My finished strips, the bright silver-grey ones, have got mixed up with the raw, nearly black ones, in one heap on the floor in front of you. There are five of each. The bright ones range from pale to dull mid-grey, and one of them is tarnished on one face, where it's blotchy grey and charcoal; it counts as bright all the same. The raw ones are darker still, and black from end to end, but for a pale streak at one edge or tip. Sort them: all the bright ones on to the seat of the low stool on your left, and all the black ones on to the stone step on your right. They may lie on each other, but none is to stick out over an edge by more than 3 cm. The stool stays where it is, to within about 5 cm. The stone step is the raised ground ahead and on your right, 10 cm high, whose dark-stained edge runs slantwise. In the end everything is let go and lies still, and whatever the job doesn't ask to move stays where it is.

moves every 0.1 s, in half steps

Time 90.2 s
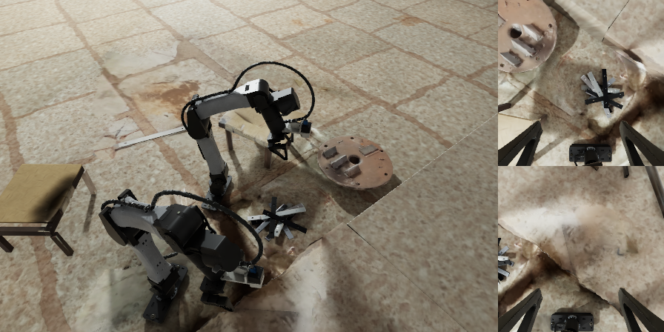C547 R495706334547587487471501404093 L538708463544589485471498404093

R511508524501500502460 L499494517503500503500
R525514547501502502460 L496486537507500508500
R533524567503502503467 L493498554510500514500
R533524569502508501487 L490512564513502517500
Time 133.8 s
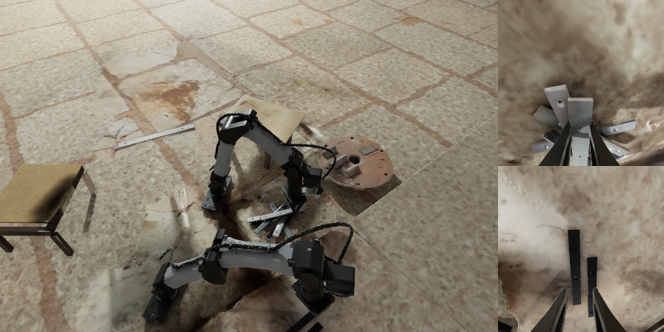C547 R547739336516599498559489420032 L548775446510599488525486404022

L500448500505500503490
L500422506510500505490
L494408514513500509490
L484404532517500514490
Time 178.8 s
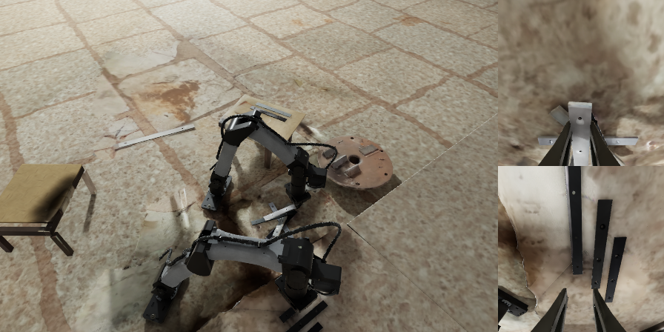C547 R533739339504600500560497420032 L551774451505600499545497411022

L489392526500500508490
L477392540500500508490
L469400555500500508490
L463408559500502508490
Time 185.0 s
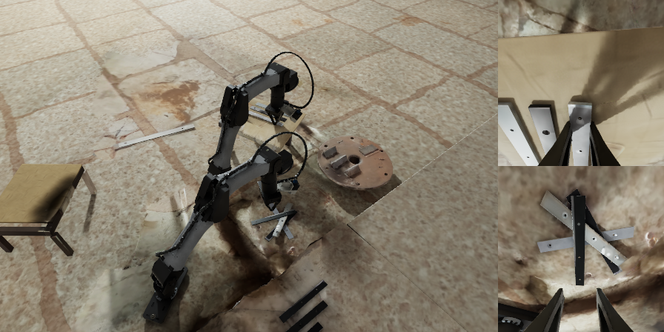C547 R522762442508600495527493404041 L533736537502600499447500415023

R506512498495502497500 L505506503
R505508494495502497500 L505506503
R507508494495502497500 L503506503
R507508494495500497500 L503506503
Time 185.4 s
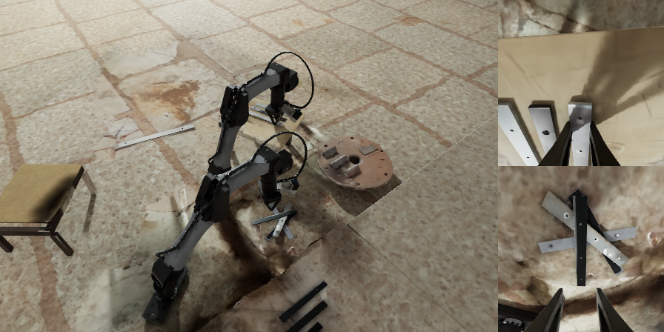C547 R522762442508600495526493404041 L533736537502600499447500415023

R506508492495500497500 L503506503
R507508494 L502506501
R505508494 L502506501
R503508497 L502506499
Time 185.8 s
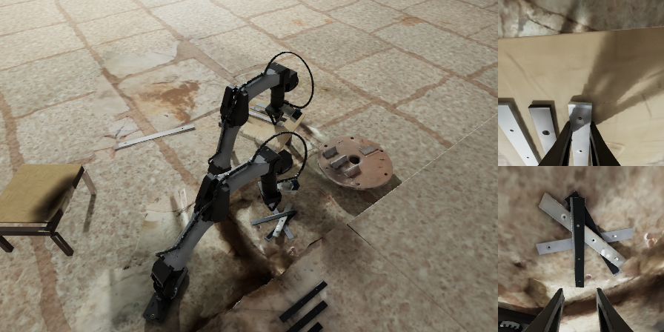C547 R523762442509599494526491404041 L533736537502600498447500415023

R501506498 L502506499
R499504498 L502506499
L502506499
L502506499
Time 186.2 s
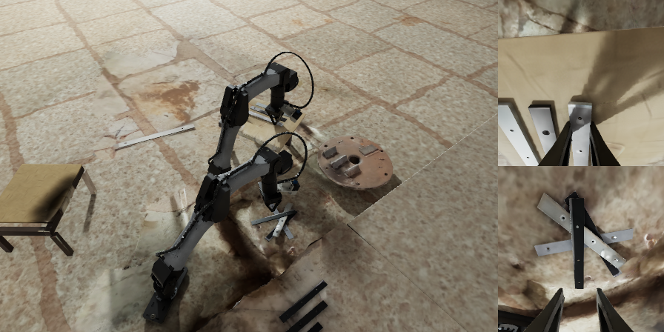C547 R523763441509599493526491404041 L533736537502600498447500415023

L500504500
L500504500
L500504500
L500504500
L502504499
R502518499 L502504499500500500514
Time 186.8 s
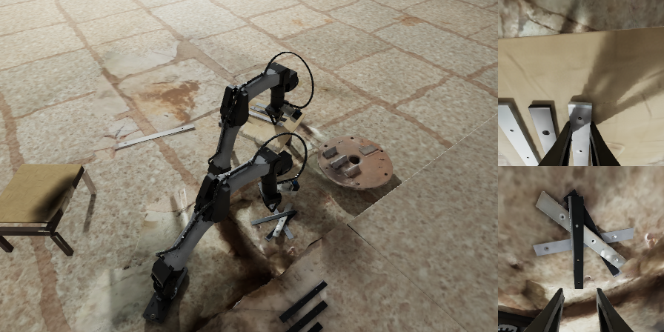C547 R523764441509599493526490404041 L533736537502600498447500415023

R504538499 L500504500500500500512
R506552500 L500492500500500500510
R514548504505500494500 L496482495
R519544507506500492500 L496458493503500497500
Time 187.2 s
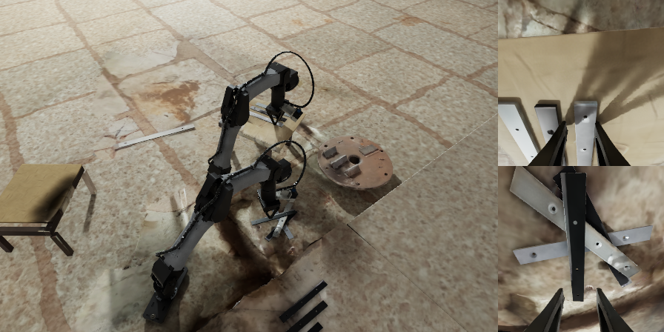C547 R521773440506599490526489404041 L534736538503600499448501415034

R519542507506500492500 L498438492509500489500
R519524509506498492500 L495436491511500488500
R519512509507498494500 L491426490514500485500
R517506507505498494500 L488420487514500485500
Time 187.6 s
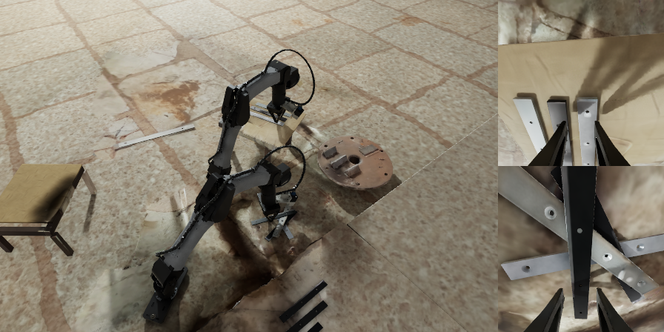C547 R522779441508599492526490404041 L535733539506600502448505415034

R511508503 L485416486516500483500
R508512498 L487414483516500483500
R507512496 L484424480514500485500
R507508496 L484430482513500488500
